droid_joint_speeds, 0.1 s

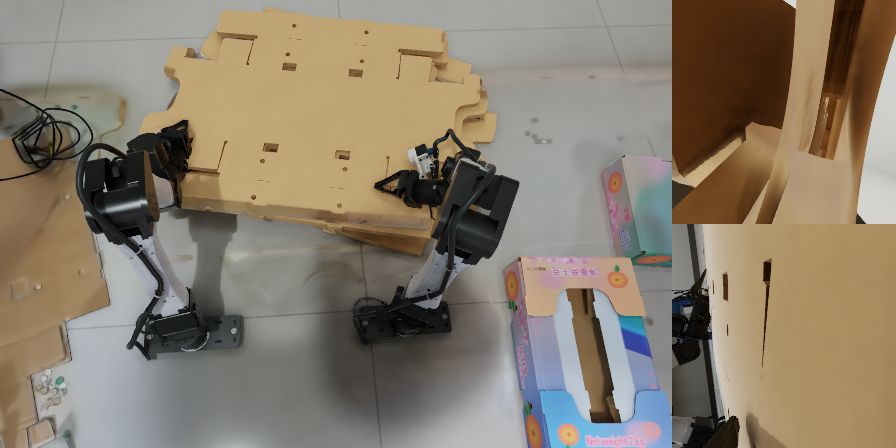R joints -27 104 51 -45 -59 -17, 293 -212 67, 32 81 -50, -6 -51 -86, 53. L joints 10 120 44 53 20 -86, 489 258 45, 92 -18 -36, 37 1 93, 44. Camera -146 -32 1007, 36 -6 -93, -7 -100 4

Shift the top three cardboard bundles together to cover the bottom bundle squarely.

[0.01, -0.01, 0.01, -0.04, 0.01, 0.01, 0.53, 0.01, 0.01, 0.01, -0.02, -0.02, -0.01, 0.67]
